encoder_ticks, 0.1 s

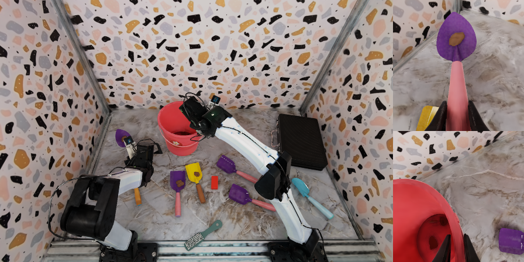R joints 48 134 142 -69 34 63, 437 21 237, 70 -10 -71, -35 -91 -23, 16. L joints -10 88 34 10 -37 -28, 371 339 97, 70 48 -53, 57 -82 0, 21. Camera -138 67 871, 65 -1 -76, -1 -100 0
2589,3573,3666,1260,2435,2769,16,1930,3053,2440,2167,1633,1733,21

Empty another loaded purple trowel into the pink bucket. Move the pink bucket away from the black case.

2590,3615,3632,1315,2473,2777,0,1930,3053,2440,2167,1633,1733,0
